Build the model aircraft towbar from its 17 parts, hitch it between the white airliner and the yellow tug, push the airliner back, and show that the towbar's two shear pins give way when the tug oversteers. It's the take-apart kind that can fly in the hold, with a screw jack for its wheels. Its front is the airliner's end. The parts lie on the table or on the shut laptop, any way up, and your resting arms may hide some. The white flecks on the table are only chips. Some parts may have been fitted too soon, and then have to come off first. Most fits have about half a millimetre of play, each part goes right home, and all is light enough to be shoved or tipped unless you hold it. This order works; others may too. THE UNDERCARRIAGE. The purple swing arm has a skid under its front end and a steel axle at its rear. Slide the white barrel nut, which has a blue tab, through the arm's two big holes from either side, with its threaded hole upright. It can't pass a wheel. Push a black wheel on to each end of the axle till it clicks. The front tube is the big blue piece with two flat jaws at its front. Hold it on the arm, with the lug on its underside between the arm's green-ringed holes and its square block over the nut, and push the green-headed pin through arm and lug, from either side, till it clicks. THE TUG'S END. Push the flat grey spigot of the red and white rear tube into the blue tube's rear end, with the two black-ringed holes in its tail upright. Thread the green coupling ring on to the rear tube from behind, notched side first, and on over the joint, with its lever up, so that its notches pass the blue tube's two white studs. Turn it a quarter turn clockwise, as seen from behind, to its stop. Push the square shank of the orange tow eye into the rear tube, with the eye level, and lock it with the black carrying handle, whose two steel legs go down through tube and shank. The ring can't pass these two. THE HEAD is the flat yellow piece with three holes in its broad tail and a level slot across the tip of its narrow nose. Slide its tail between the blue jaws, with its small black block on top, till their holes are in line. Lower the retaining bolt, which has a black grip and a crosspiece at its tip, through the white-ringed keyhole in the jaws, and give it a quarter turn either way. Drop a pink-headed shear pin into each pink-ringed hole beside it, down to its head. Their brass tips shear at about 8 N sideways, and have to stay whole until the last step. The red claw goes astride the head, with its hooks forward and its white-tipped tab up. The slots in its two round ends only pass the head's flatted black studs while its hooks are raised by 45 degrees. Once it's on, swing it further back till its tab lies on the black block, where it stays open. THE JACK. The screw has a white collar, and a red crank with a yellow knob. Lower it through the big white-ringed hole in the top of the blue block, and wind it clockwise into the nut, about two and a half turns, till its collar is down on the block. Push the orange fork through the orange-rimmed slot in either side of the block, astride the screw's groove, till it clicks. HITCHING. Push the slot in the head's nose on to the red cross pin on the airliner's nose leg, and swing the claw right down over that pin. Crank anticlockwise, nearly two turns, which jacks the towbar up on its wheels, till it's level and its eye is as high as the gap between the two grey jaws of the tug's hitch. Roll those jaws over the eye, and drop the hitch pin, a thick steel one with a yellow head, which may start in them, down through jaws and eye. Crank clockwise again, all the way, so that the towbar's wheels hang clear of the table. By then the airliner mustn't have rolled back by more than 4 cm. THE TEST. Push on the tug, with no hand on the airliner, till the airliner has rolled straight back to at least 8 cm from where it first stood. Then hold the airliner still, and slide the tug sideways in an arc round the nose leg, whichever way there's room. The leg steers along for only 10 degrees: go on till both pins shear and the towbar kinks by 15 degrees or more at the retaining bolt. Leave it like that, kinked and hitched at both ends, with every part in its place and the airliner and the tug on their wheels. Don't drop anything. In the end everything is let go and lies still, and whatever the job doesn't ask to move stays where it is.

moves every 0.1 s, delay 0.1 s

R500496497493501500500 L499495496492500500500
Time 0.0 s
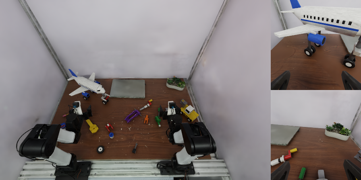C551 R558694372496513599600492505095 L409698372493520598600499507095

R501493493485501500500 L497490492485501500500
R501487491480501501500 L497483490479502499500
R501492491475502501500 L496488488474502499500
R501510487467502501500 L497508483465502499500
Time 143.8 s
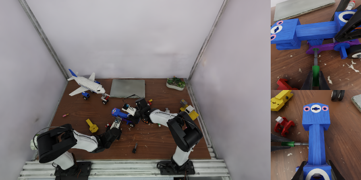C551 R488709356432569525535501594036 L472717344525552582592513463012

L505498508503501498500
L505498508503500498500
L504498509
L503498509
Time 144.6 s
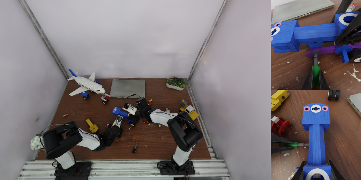C551 R489709358433569527538500593036 L474718348527550582592513462013

R496500494498498500490 L503498512
R496500493498497501490 L500500500500500500500
R495500492498497501490 L500500500
R495500491497496501490
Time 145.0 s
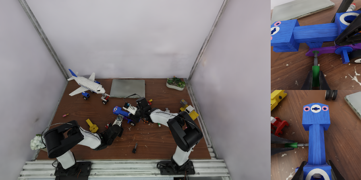C551 R489709359434569529539499592036 L475718349527550582592513462013

R495500491498496501490
R496500492498496501490 L498499497
R496500492498496501490 L496498494
R496500492498496501490 L494498492499499500500
R496500492498497501490 L493497490
L492497489
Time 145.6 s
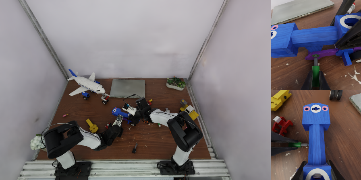C551 R488709357432569525535501594036 L475718348527551582591514462013

R501500502 L492496489
R503500504 L493497491
R504500505500503499490 L494497493
R504501506500503498490 L495497495
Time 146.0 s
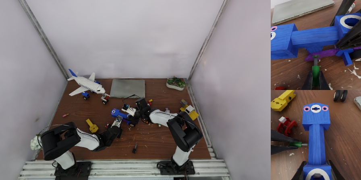C551 R487709355431568523533502594036 L473718347526551582591513462013

R504501506501504498490 L495498495
R504501506501503499490 L495498495
R504501506501503499490 L495498496
R504501506501503498490 L496498496
R505501507502504498490 L497498498
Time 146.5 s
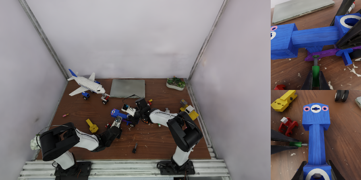C551 R487708355430568521532504595036 L473718346527551582592513462013

R505501508502504498490 L497499499
R506501509502504498490 L498499500
R505501508502504498490
R504501507502503498490
